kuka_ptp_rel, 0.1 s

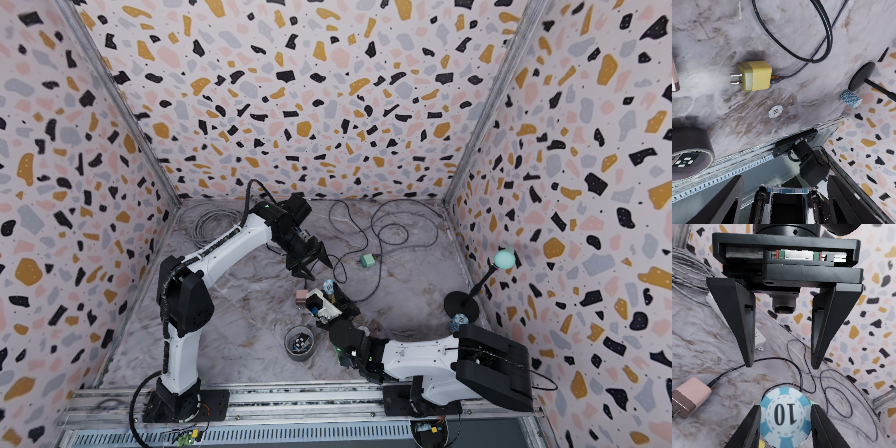R joints 69 73 19 45 53 -23, 235 -63 180, 96 25 -10, 26 -78 58, 38. L joints -36 119 112 -70 38 -52, 294 -36 184, -22 -59 -77, 26 -80 54, 63. Camera -135 -52 887, 65 -4 -76, -3 -100 3

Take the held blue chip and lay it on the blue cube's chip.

R: PTP_REL {A1 0.08, A2 -0.02, A3 -0.03, A4 0.00, A5 0.03, A6 0.02}
R: GRIP(33.7)
L: PTP_REL {A1 -0.04, A2 0.01, A3 0.05, A4 0.00, A5 -0.08, A6 -0.04}
L: GRIP(63.7)
